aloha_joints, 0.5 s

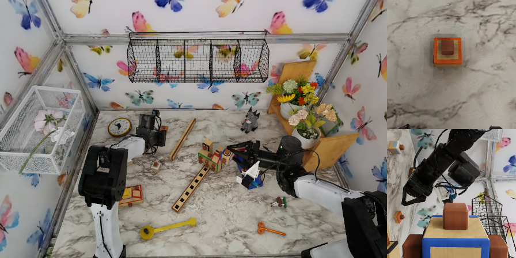R joints 13 84 39 40 -55 -91, 325 -65 231, 32 94 -6, 7 4 100, 31. L joints -9 118 76 -3 2 -1, 528 217 65, 70 -14 -70, -18 -98 2, 53. Camera -120 62 867, 65 0 -76, -1 -100 0
[-0.163, 2.061, 1.323, -0.047, 0.042, -0.011, 0.56, 0.225, 1.473, 0.679, 0.705, -0.967, -1.587, 0.32]

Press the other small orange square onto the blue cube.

[-0.173, 2.160, 1.460, -0.088, 0.013, -0.023, 0.56, 0.225, 1.473, 0.677, 0.705, -0.967, -1.587, 0.16]
